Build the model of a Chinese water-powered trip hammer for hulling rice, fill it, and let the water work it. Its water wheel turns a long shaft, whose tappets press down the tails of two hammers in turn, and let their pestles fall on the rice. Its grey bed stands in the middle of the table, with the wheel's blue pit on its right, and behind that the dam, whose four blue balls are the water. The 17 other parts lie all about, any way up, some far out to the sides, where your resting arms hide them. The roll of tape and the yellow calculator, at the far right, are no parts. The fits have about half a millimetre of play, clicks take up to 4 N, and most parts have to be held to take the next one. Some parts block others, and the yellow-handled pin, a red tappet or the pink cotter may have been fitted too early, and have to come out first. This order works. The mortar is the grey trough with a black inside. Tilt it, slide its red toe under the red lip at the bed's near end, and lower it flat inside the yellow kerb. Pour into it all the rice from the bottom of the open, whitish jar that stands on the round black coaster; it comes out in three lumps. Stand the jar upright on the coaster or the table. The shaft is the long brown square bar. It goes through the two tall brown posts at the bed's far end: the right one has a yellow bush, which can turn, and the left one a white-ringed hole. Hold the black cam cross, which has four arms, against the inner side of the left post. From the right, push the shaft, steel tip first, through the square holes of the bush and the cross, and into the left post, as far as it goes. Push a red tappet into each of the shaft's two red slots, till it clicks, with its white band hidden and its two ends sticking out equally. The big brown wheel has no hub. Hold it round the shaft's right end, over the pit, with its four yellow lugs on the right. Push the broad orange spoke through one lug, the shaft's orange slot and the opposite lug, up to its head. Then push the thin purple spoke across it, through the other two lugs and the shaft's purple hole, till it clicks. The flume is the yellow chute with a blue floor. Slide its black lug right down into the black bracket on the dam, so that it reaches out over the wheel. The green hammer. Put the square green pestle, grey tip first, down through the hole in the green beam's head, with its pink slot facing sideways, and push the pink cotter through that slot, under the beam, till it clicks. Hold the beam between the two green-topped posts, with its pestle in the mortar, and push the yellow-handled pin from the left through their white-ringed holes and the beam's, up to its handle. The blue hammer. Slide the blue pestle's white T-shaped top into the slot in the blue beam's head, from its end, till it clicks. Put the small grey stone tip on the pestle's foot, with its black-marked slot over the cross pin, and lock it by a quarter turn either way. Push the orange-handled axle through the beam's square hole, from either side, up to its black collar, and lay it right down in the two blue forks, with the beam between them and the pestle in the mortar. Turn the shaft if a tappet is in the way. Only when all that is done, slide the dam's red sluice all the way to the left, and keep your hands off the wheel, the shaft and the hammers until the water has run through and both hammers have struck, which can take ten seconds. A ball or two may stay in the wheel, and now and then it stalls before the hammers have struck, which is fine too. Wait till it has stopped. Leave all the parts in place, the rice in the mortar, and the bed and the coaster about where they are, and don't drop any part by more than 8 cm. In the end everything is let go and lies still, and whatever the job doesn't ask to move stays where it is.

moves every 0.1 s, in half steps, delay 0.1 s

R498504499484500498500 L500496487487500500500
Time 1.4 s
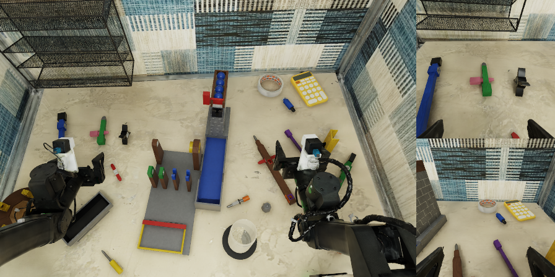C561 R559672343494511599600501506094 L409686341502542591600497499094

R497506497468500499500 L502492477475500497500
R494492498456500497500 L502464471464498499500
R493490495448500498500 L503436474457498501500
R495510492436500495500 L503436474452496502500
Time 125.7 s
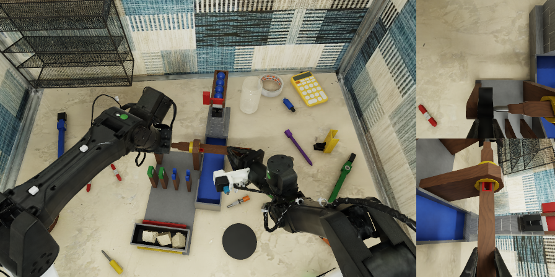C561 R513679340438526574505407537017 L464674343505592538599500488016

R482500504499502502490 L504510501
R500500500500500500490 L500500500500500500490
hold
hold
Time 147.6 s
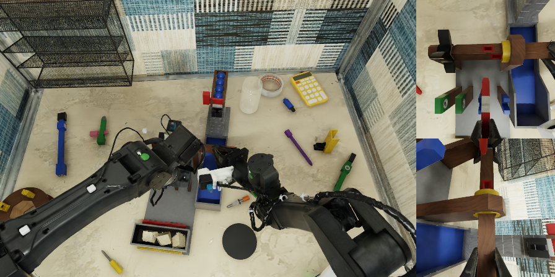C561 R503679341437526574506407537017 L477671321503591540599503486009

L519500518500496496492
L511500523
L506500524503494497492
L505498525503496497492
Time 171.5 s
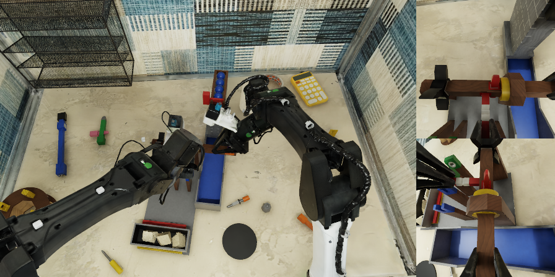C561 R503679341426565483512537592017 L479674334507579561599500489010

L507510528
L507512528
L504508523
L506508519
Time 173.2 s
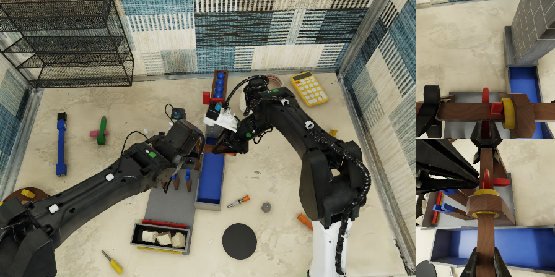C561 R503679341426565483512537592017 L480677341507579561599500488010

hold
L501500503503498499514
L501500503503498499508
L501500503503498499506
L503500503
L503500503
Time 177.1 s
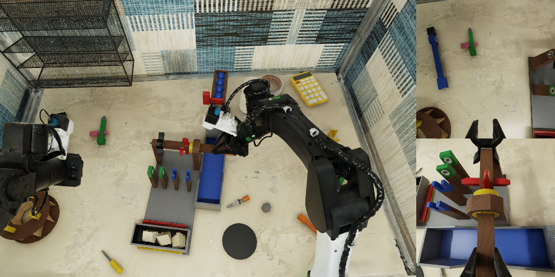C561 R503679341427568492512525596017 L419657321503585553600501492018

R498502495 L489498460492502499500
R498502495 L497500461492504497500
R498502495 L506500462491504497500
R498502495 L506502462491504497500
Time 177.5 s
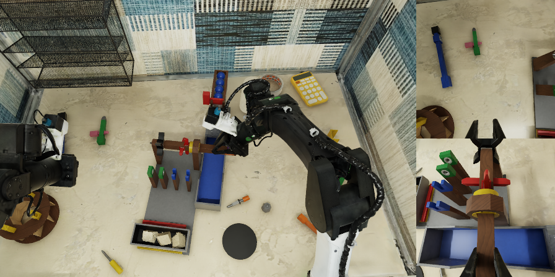C561 R503679341427568492512525596017 L416657320502585553600502493018

R498502495 L506502462492504499500
R498502495 L506500462492504497500
R498502495 L506502466492504499500
R498502495 L505508474492502499500
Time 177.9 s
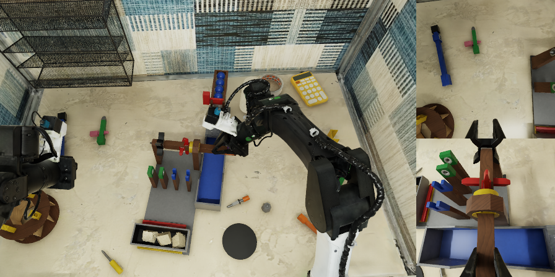C561 R503679341427568492512525596017 L417656318503585553600501492018

R498502495 L504512484492502499500
R498502495 L503510492
R498502495 L501506496
R498502495 L502504501
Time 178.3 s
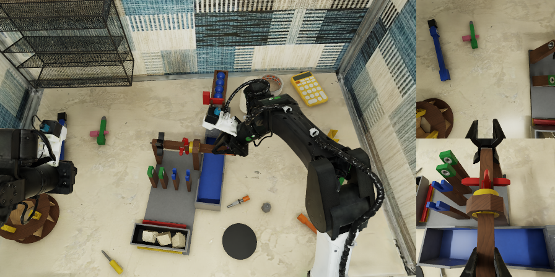C561 R503679341427568492512525596017 L417656315504586550600500492018

R498502495 L499504502
R498502495
R498502495
R498502495
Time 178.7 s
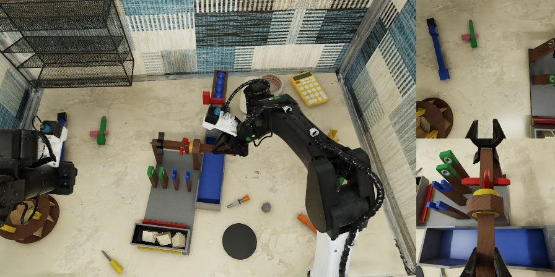C561 R503679341427568492512525596017 L417657315504587550600500491018

R498502495
R498502495
R498500499502500501490 L490506498502484501500
R499496504501500503490 L479512494503468499500
R499496504501500503537 L467516486503454499505
R499496504501500503537 L458512482504444500505
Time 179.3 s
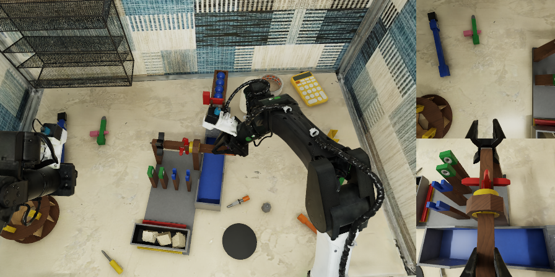C561 R503679341427568492512524596021 L416660314502588548600500497018

R510488497499498502528 L456508481508440501506
R525476490497498501500 L456510481508438501500
R547456488 L454512481509436499505
R565442486495496502500 L452512480509434499500
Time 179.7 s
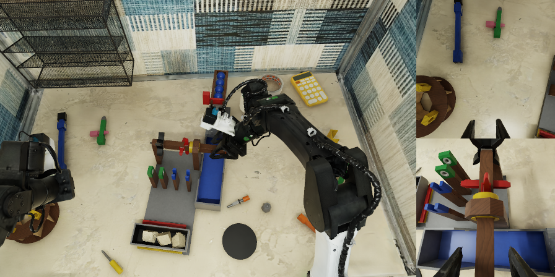C561 R502679341428568491512524596053 L411664310489588546597500523025

R575428498499500504500 L450510479510434502505
R574418508504500506500 L451510478508434501500
R548440497502498505500 L451512478508436501505
R525462484498496506500 L452514474508438503500
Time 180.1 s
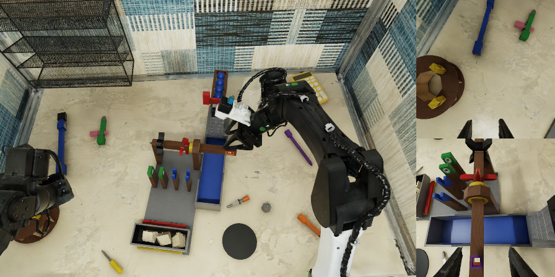C561 R512671345428569495514522597053 L405667307477588542587499549031

R510480474496496505500 L451516471506438502505
R506484477496496505500 L451516471505438504500
R505484481498496506500 L450516469505436504500
R505484481498496506500 L449522466502436505500
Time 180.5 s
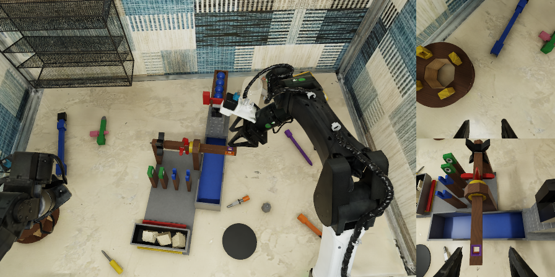C561 R514669345428569495514522596053 L400670304468587537572497569037

R504484484498498506500 L448524462500436504500
R500484487 L450522462500440504500
R502486490 L460514470500452504500
R502488494 L464512472498458506500
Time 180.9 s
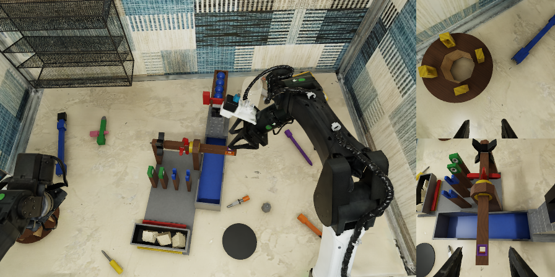C561 R514669343427568492512524596053 L395674301460587528551496586037

R503488499 L467510473498462506500
R503492503 L467510473498464506500
L470508472497468508500
L472508473495472507500
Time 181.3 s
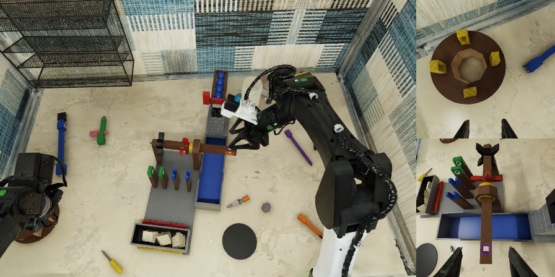C561 R514667342426567492512524596053 L392676299457587522537495593037

L472510473493474508500
L471510474491476507500
L475508476491480507500
L479504477493486506500
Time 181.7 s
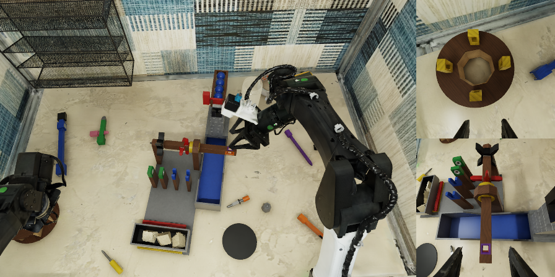C561 R514667342426567492512524596053 L390678298455588518529496596037

L482498479495490507500
L484498479495490507500
L487496482495492507500
L487494482495492507500
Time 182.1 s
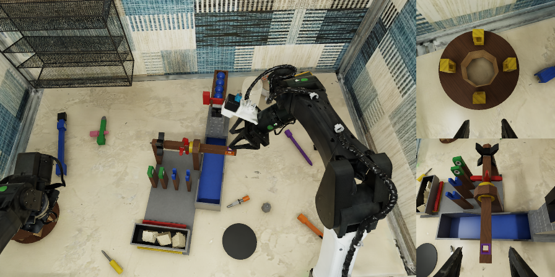C561 R514667342426567492512524596053 L389679297455588516526496596037

L488494485495494507500
L492496488496496505500
L494496493
L496496499
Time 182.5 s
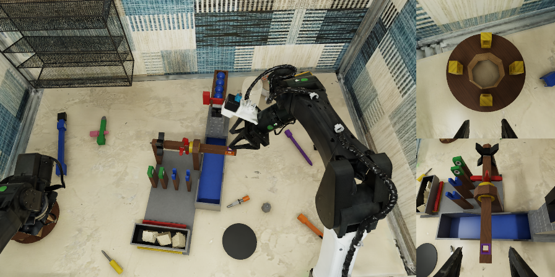C561 R514667342426567492512524596053 L388679296452587513524499597037

L499498502
hold
L501498503
L501498503
L501498503
L501498503
L501498503
L501498503
L501498503
L501498503
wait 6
L493512512504502501500
L486524520506502500500
L481532523506504500500
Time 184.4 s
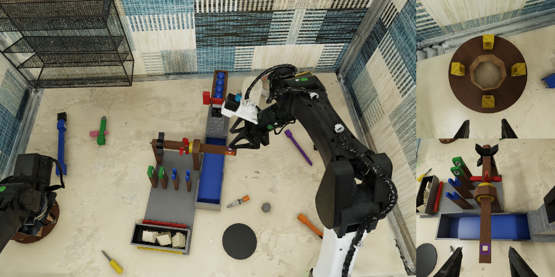C561 R514667343426567493512523597053 L387678296451586513523498597037

L482540519
L491536512
L496536505494504498500
L497534497492502497500
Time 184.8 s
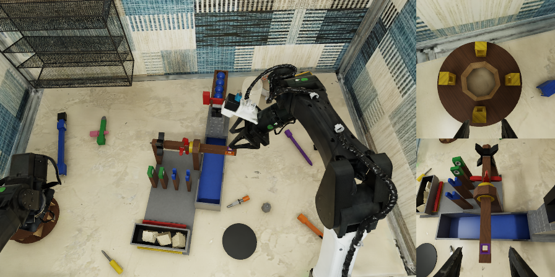C561 R514667343426567493512523597053 L384681299450585516523495597037

L495538490491500497500
L495540485491500497500
L495540483491500497500
L497538486491500497500
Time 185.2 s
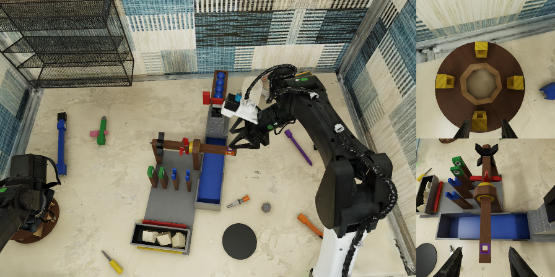C561 R514667343426567493512523597053 L383683299450585515523496597037

L500532489491502497500
L501528492491502497500
L503526491492502497500
L503524491492502497500
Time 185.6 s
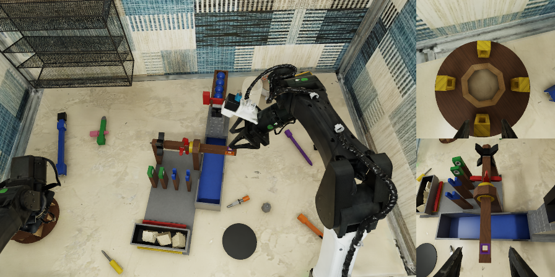C561 R514667343426567493512523597053 L383685298450585514522497597037

L502524488492502497500
L502524488492502497500
L503520491492500497500
L501512496
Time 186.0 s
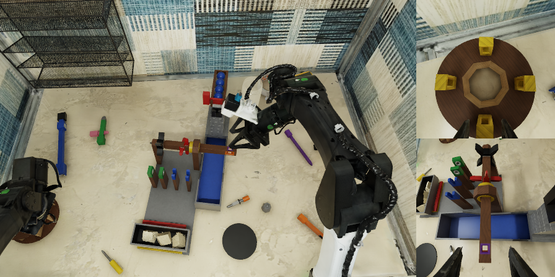C561 R514667343426567493512523597053 L383687297451586513523499597037

L500504500
hold
hold
L500500500500500500464
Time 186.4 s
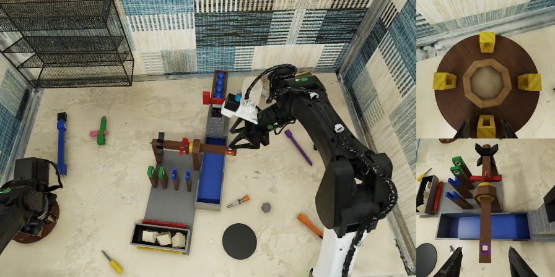C561 R514667343426567493512523597053 L383688297451587511523500597037

L500500500500500500464
L501500498500500500485
L501500498500500500484
L501500498500500500484
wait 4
R501486498495514502500 L504470489496500499490
R503474497492528504500 L507442481492502499490
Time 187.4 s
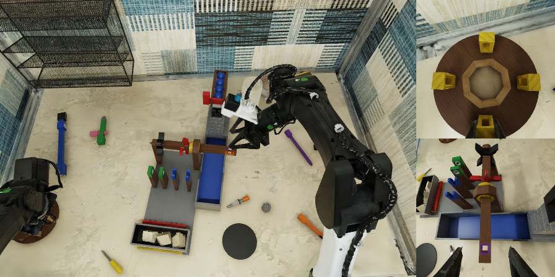C561 R514667343426567493512524596053 L383688297451587511523500597017

R504472495492528504500 L506438483492502499490
R507452488493534506500 L522426499505508510490
R509434488495538507500 L536424511513512522490
R508438484495536507500 L539428515516514525490
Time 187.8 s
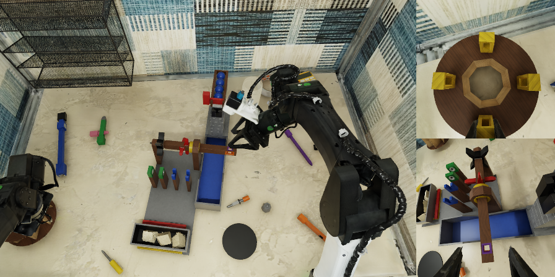C561 R515666342426567499525530592053 L386681295452587510526503597017

R509434482493540506495 L535434521521512525490
R510436478491544507495 L532444523520512522490
R513436475487550506495 L538450523520514520490
R513430475489554507500 L545452527521516518490
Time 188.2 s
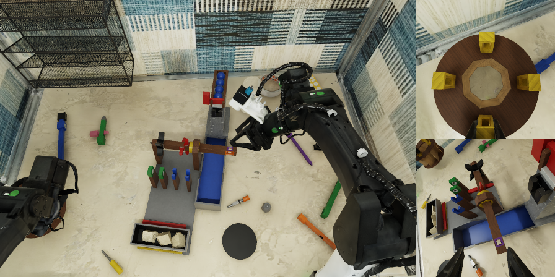C561 R516658339425565509541536584048 L395676297448583521538501592017

R512432479489554507500 L550440527525518524490
R512436479489552507500 L557430525529518532490
R511454487492542505500 L541432522529512530490
R508460484492538504500 L541434522528512529490
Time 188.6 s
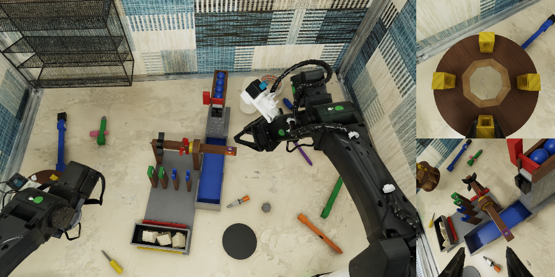C561 R519648335428565524560541568047 L406672300446577535553498585017

R509462482490538503500 L545440523526514529490
R509460482492536504500 L549442524524518528490
R511454481494538504494 L559442526524520526490
R512452479494542504494 L561438527526522527490
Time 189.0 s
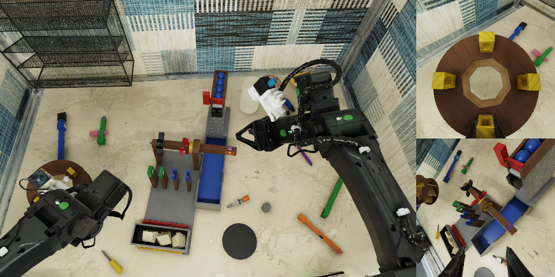C561 R520643333432566533571546554045 L416667302444569547563498577017

R511458481496538505500 L557440525524520526490
R513458477494540504500 L561438525526522527490
R517458478492542504500 L563436525526524527490
R514462480492538504500 L557438523527522525490
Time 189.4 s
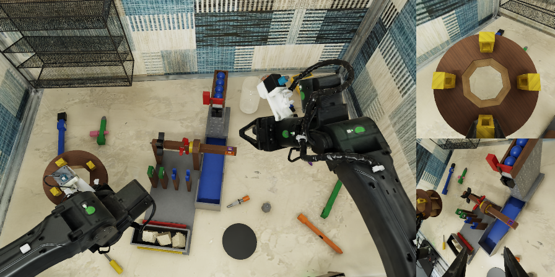C561 R522637331438567541578549539041 L427663304446560559574500567017

R517454478495540502500 L561436525527524525490
R518442479497542503500 L566434524528526527490
R518442479500540504500 L564438524526524527490
R521440478500542504500 L569438526528526529490
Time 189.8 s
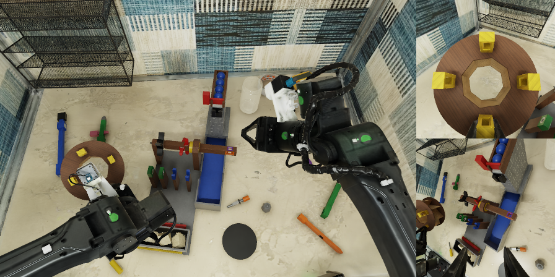C561 R523633328446570547583551521041 L438659306450551570582503556017

R524442477499544504500 L573438527528528529490
R520446480499540504500 L569442526526526527490
R525446479499542504500 L578442527529528526490
R531448475497546503500 L586442527531530526490
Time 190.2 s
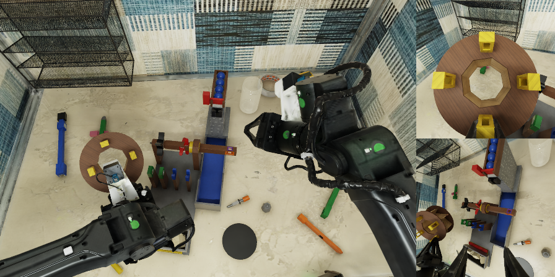C561 R524627325453571553585553504041 L448655308456541580589509545017

R528452476497542503500 L580444525530528524490
R520448482500534504500 L586440526530528522490
R512452485503526503500 L587440524531528524490
R506454489505518504500 L586444521530526524490
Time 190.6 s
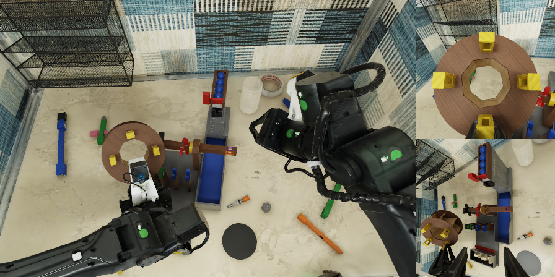C561 R525620322461572558583554488041 L460652311467532589594515530017

R506472496506514502500 L589438520531526524490
R508486501504510500500 L591422519534526519490
R508492501504508500500 L578420514533522514490
R506490502504504500500 L583422512532524512490
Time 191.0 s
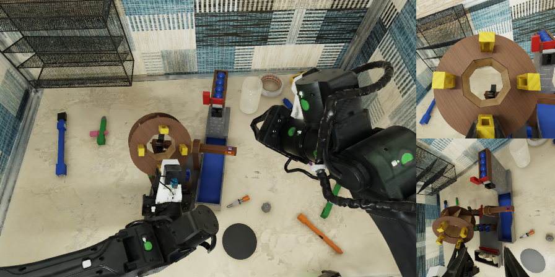C561 R526617321464571560582555484041 L473651314480520596595529514017

R504488501506504500500 L589432512529528513490
R503486503508504501500 L572446507523522506490
R502486501508502501500 L578456508520526510490
R502486501508502501500 L587456507520530510490
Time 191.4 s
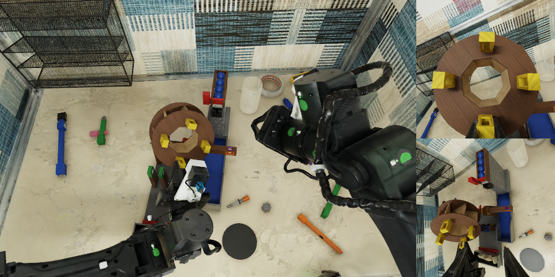C561 R526617321465572560582554483041 L484647316491509599592539505017

R502488501506500500500 L579460506518528504490
R500490500 L581458506518528504490
R500492500 L577446505517528500490
R500494500 L578440508518528496490
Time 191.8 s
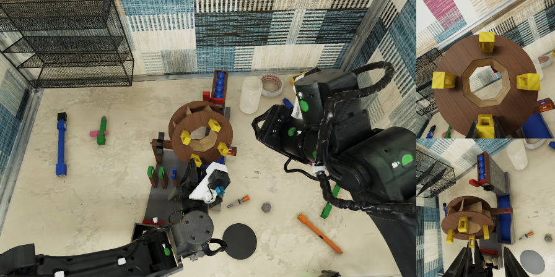C561 R526616321465571562582555483041 L493648318501505600586551496017

L571442505517526494490
L552448502514520490490
L546450502513516488490
L542450503513514488490
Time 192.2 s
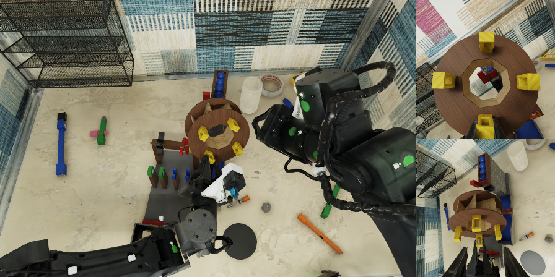C561 R526616321465570562582555484041 L500646319511503599582557489017

L544450503514514486490
L542450503512514485490
L540450502512512485490
L538448501513512483490
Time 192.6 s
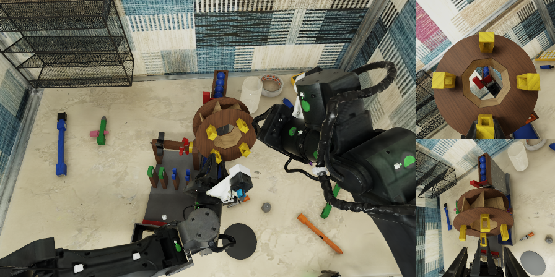C561 R526615321465570562582555484041 L504646319515502599579559487017

L538452501512512485490
L532454501511510483490
L526454499509508482490
L522452499510508480490
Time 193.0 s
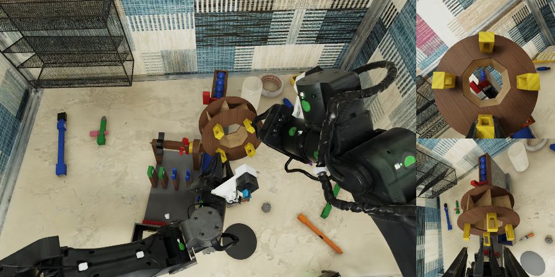C561 R526615321465570562582555484041 L506645320519501598578561485017

L520452499510506480490
L520452499510506480490
L518452498510506480490
L513458499508504479490
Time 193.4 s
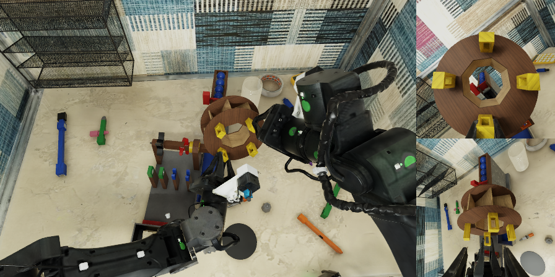C561 R526615321465570562582555484041 L508644320520500598578560484017

L507470498506502485490
L504484500503502491490
L502496501
hold
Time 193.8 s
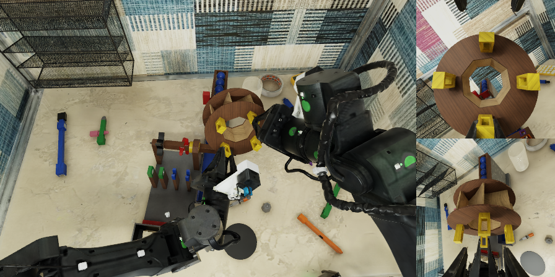C561 R526615321465570562582555484041 L509639320521495598582555485017

L503504499
L501504498
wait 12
R494506515501502503500
R490510528503502503500
R486512533
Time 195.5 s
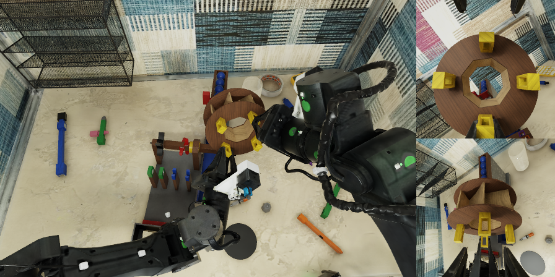C561 R526615321465570562582555485041 L509639320521495598583554485017

R483522534
R482528532
R483528528
R487520523
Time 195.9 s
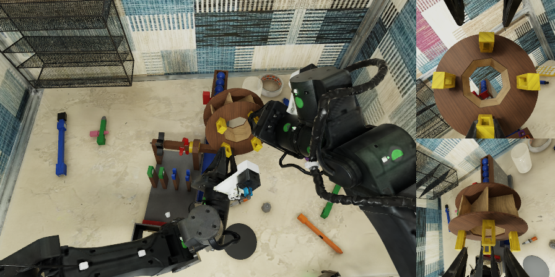C561 R524617324464569563582556485041 L509639320521495598582554485017

R490520520
R491522518498500499500
R489526517
R489526517
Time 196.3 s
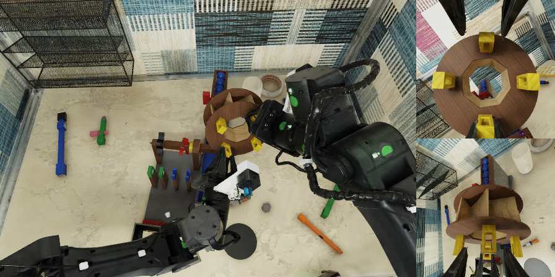C561 R523618326464569563582556485041 L509639320521495598582555485017

R491524514
R493520512
R494514511
R494514511
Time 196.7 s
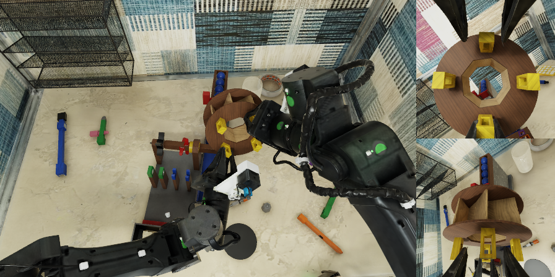C561 R523620327465569563582555485041 L509640320521495598582555485017

R495514509
R495514509
R497512508
R498508506
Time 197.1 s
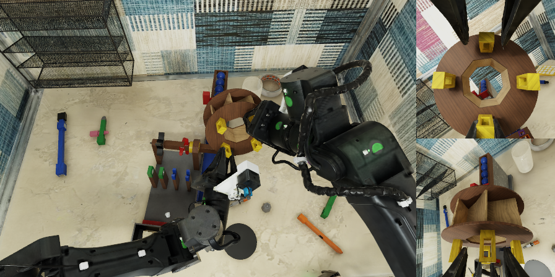C561 R523621327465570563582555485041 L509640320521495598582555485017

R499504504
hold
hold
R500500500498500499460
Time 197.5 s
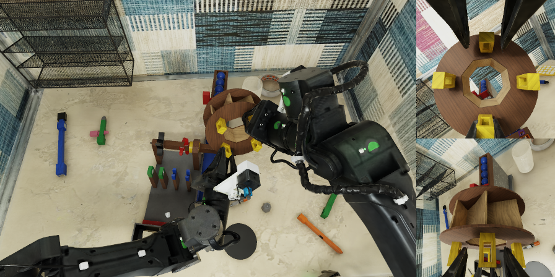C561 R522622328465570563582555485041 L509640320521495598582555485017

R500500500498500499460
R500500500498500499482
R501498498499500502484
R501496498499500502484
